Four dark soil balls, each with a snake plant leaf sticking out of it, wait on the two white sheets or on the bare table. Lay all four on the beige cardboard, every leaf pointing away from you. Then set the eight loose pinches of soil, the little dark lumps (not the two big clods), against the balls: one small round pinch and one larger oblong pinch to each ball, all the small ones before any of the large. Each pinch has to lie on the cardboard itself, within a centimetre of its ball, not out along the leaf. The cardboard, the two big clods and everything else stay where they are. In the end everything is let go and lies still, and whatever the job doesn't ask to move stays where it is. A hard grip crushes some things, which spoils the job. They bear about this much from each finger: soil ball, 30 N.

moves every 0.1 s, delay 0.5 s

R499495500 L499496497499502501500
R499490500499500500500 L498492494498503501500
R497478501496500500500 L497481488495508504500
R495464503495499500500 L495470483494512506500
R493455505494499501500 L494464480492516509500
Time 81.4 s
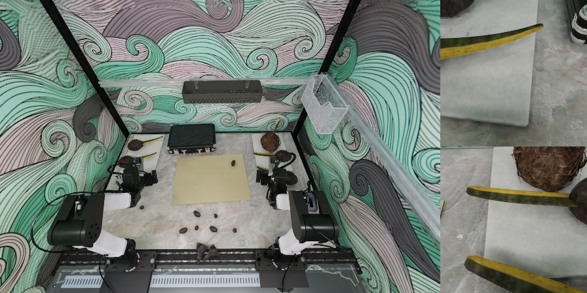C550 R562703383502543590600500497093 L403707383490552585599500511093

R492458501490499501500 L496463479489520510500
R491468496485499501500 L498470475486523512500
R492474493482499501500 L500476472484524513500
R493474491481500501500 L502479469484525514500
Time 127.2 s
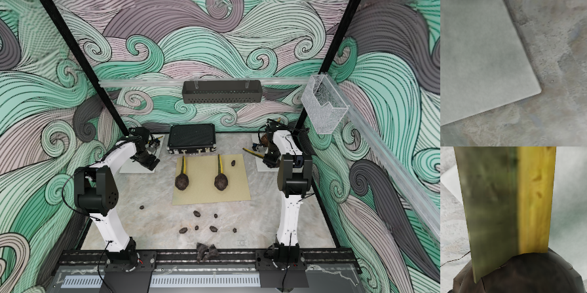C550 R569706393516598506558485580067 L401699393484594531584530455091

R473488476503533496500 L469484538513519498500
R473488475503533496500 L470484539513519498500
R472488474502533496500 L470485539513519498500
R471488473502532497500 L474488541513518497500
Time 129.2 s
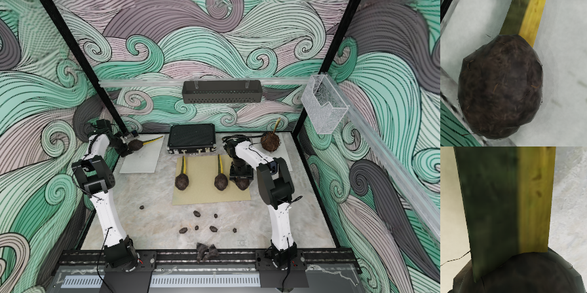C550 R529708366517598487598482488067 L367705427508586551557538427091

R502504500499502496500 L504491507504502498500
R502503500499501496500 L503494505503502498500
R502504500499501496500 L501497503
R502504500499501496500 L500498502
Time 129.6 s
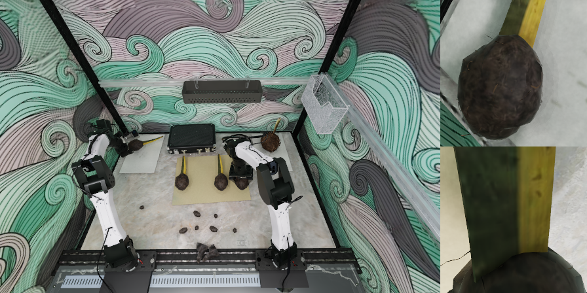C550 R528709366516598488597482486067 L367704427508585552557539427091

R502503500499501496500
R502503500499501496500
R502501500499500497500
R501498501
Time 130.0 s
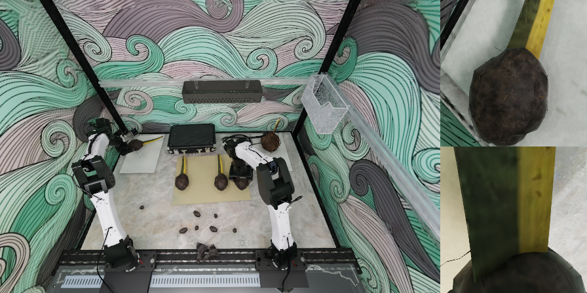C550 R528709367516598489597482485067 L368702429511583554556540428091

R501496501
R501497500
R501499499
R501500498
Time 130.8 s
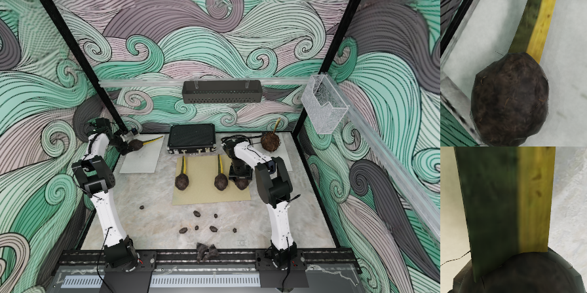C550 R529710367519597488597479484067 L369702429512583555556540427091

R500508503 L500508506
R500512504500501500500 L500514510
R500516505 L500518513
R500517507 L502518513
R500516507 L504516513
R501515506 L505513512
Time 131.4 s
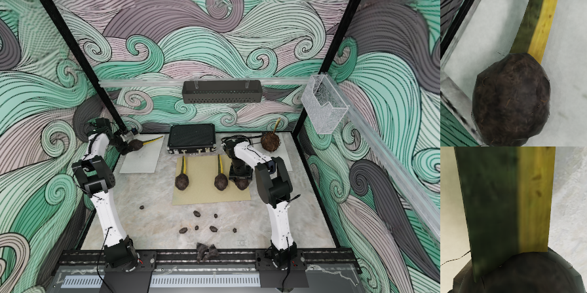C550 R529710367519597487597479484067 L368703430512583555556540428091

R501513505 L504510512
R502511504 L502509511
R502509502 L502509509
R503507501 L501509507
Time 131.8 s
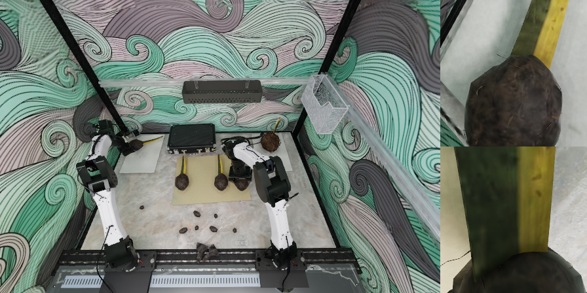C550 R528714368519597486596479484067 L368710433512583554556539427091

R503506501 L502508506
R503506501 L501504505
R502506500 L501501503
R502506500500500500525 L501499502499497501495
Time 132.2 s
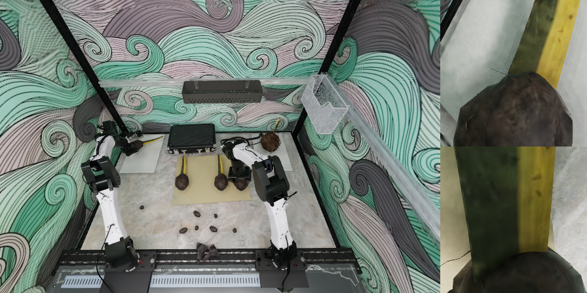C550 R528716369519597487597479484067 L369714436513583555555540427091

R501504500500500500525 L500499501499497501495
R501503501500500500515 L501499501499498501492
R500503501 L501501499498498500492
R500502500 L501501499499498500492
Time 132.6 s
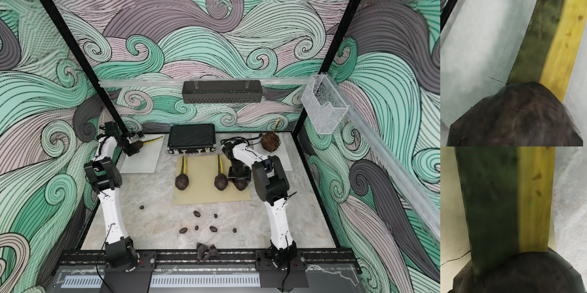C550 R528716369519597487597479484067 L369716438513583555555540427091

R500502500 L501502498498498500492
R500502499 L500502498499499500492
L500501499500500500492
L499500500500500500492
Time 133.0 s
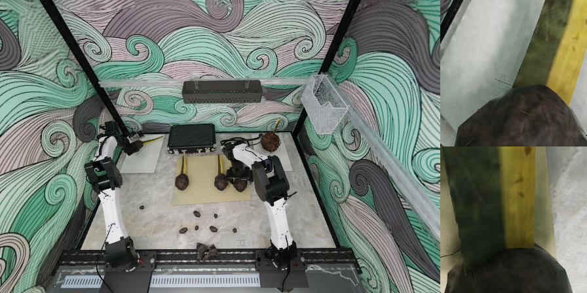C550 R528717369519597488596479484090 L369715439511582556555541427081

L499500500500500500492
L499500500501500500492
L499500500501500500492
L499500500500500500492
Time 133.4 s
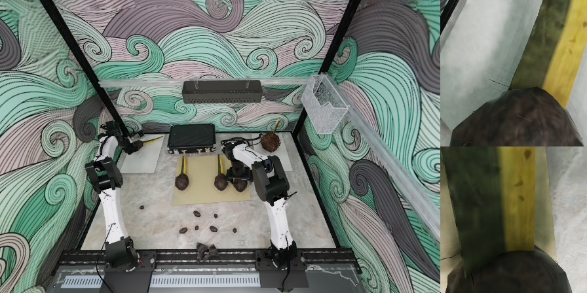C550 R528717369519597488596479484090 L370716438511583554556540427071

L499500500500500500495
L499499500500500500495
R499499500 L499500500500500500506
R499497500
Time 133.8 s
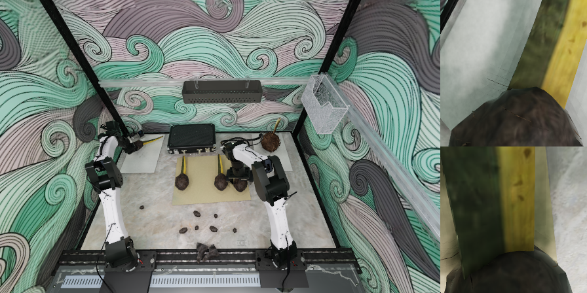C550 R528717369519597488596479484090 L370716438511583554556540427066

R496482502
R494467504
R493463505
R492459498502499501500
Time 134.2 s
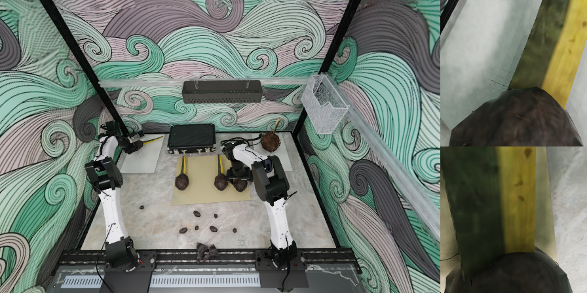C550 R528717369519597488596479484090 L370716438511583554556540427066

R493460488501497500500
R493463474503495500500
R489461466509492502500
R491466459513490503495 L501498500
R492476460516490504495 L501496499
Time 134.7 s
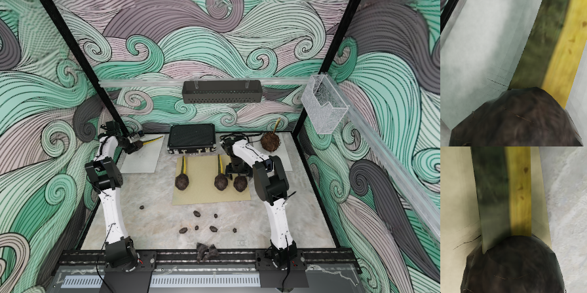C550 R527709372518598490597480484090 L370716438511583554556540427066

R492486466518490505493 L502484496
R491492469519489505495 L503473492
R490493472520489506500 L505463489
R489492474521489507493 L507450484500497500500
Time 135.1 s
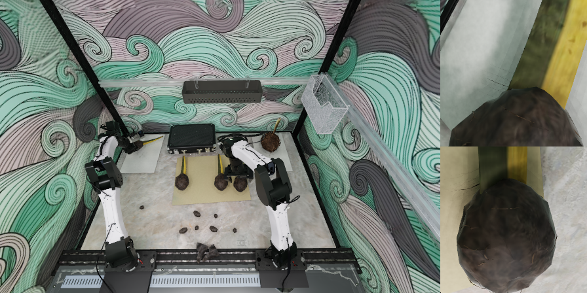C550 R525703360519598491597480491089 L370716438511583554556540427066

R489491474521490508495 L509437481500495499500
R489492473521490509493 L517429479502492500500
R490491486517494508495 L515431489506494501500
R490491484517495508500 L521430489508493501500
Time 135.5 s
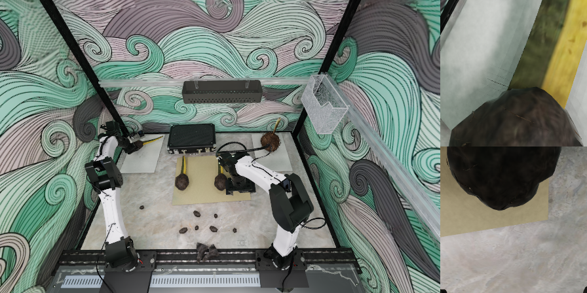C550 R525703344517598503598483502082 L370716438511583554556540427066

R490492482517495508500 L522431492510492501500
R491494470517493509495 L528441486509489501500
R491493467517493511495 L532445486510488501500
R491492469517494511500 L535448488511487501500
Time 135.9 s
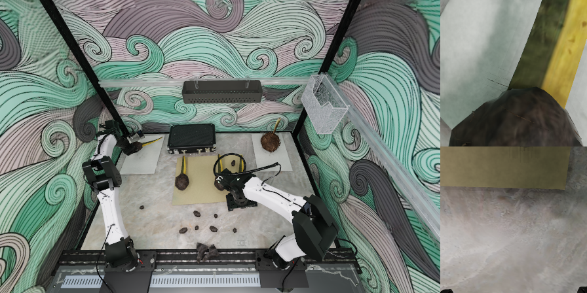C550 R524703331510598519598488514073 L373711430510588546561531427066

R491494468516495511492 L535450491513486501500
R492496468515497511495 L533452492513484501500
R494497468514499511500 L531455491513483501500
R494504478512502511494 L530456491513483501500
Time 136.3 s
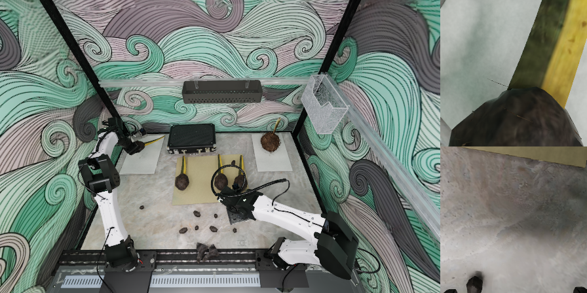C550 R522704321502595530597491523068 L382705422506590543566528431066

R495510487511504510495 L531458490513482501500
R495510500509506509495 L531459489513481500500
R492505507507506509500 L532460488513481500500
R489500511505504509500 L531461487513480499500
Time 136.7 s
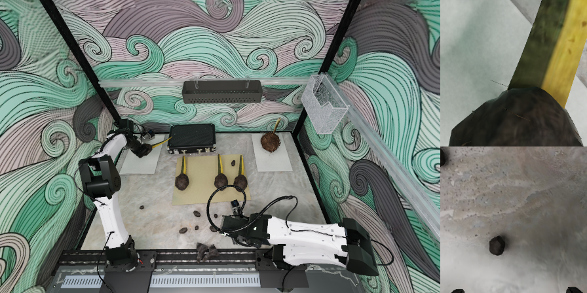C550 R519705306489591540593495536062 L395702415501591542573528438066

R489497509504503508500 L530462487513480499500
R492495507504502506500 L530463486512479499500
R493494505504500505500 L528464485512479499500
R494494505504500505500 L529467482511479499500
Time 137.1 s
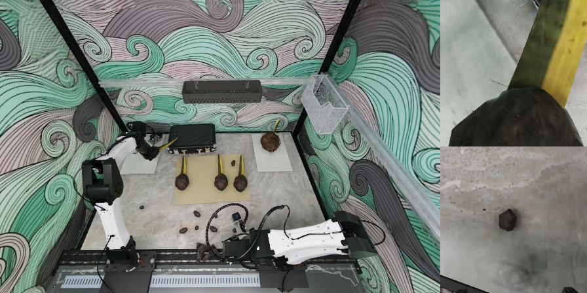C550 R520710302488588546593495536056 L408701409495591541581528448066

R495494505504500504500 L528469478509478499500
R495494505504500504500 L526470477508478499500
R496494504503500504500 L526470476508478499500
R497495503502500503500 L525469477509478499500
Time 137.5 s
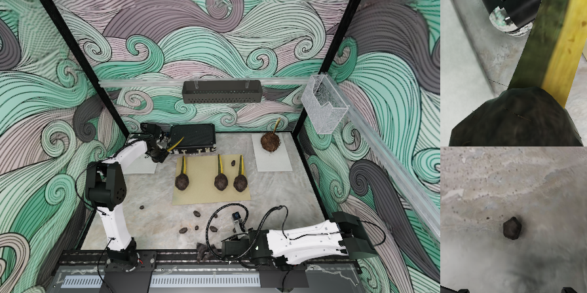C550 R519711303486587546594497534056 L421700403489590542587529461066

R498497501 L525468479510478499500
L526467481510479499500
L527469482510479499500
L525474482508479500500
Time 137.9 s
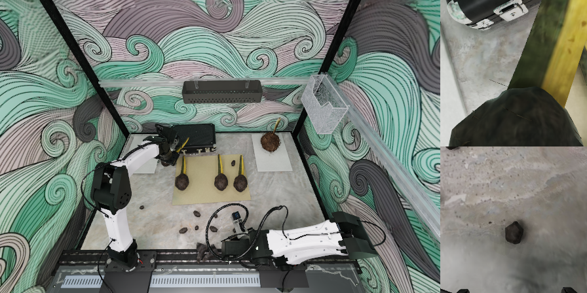C550 R518710304484586548594499533056 L434700395483591539592528474066

L525481480507479501500
L524486478505480502500
L522487476504481503500
L521488477505481503500
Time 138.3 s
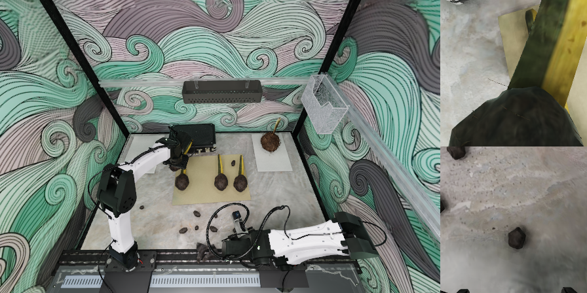C550 R518709304482585550594500533056 L447696388479590538596526489066

L521491477506482503500
L518493478505483503500
L512502482505484504500
L505507487505486504500
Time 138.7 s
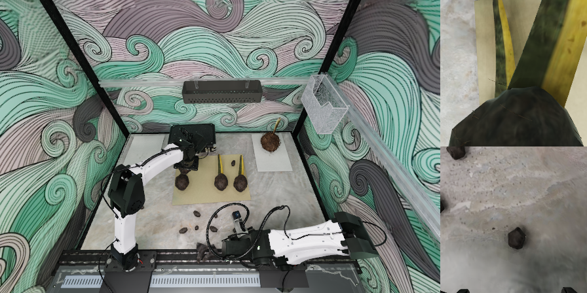C550 R518709304483585550594500533056 L460696381476590535597524504066

L498507491505488504500
L493506496505491504500
L491505499505493505500
L489506500505495505500
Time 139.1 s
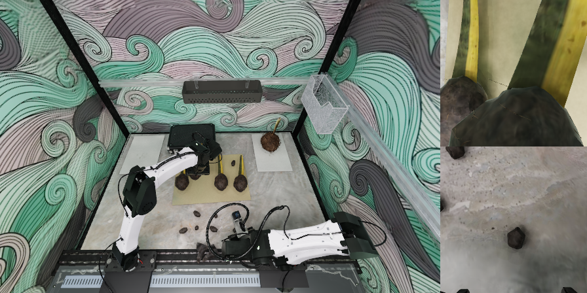C550 R518709304483585550594500533056 L472699374473591532596522517066

L490506500504496505500
L490504499504497505500
L491502500505498505500
L491501500505498505500
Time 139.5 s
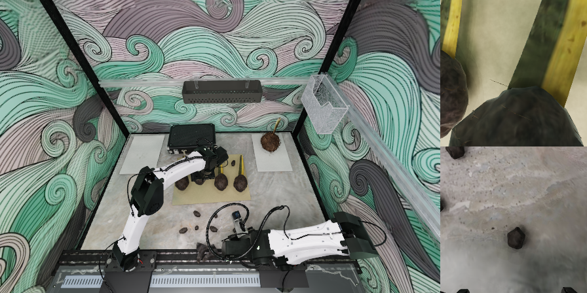C550 R518709304483585550594500533056 L474704372471591530594522526066

L491501500504498505500
L491499501504499506500
L491498500504499506500
L490496500504500506500
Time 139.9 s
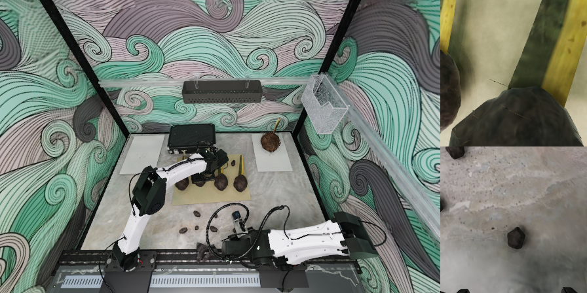C550 R518709304483585550594500533056 L474708372470591529593521529066

L489494499504500506500
L489492499503500506500
L489491500503500506500
L489490500504500506500
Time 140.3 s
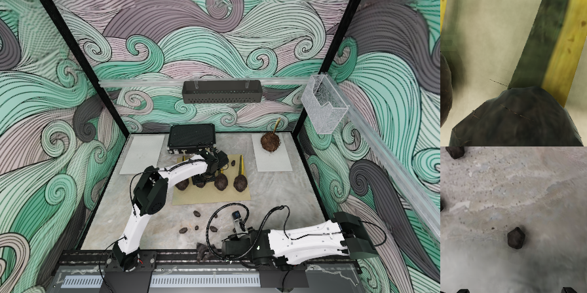C550 R518709304483585550594500533056 L475711372470591529593521531066

L489490500504500506500
L490491500503500506500
L491491499502500505500
L494491500502500503500
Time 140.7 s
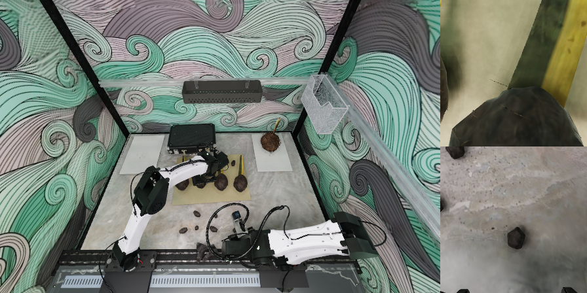C550 R518709304483585550594500533056 L475712372470591529593521531066

L496492500
L498493500
L500494499
L501495499
L501495500
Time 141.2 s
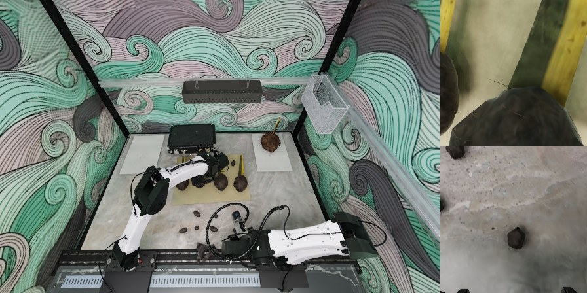C550 R518709304483585550594500533056 L472711372465589531592525532066

L501495500
L500496500
hold
hold
